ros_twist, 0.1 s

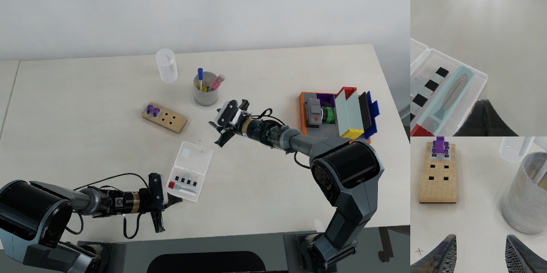R 400 -56 84, 55 62 -56, 80 -58 15, 44. L 151 76 47, 11 -77 -63, -99 -13 0, 0. Camera 10 -5 860, 39 -1 -92, -5 -100 -1

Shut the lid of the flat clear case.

right_twist: {linear: {x: -0.092, y: 0.088, z: -0.041}, angular: {x: 0.08, y: 0.12, z: 0.38}}
right_gripper: {position: 0.044}
left_twist: {linear: {x: 0.000, y: 0.000, z: 0.000}, angular: {x: 0.00, y: 0.00, z: 0.00}}
left_gripper: {position: 0.000}
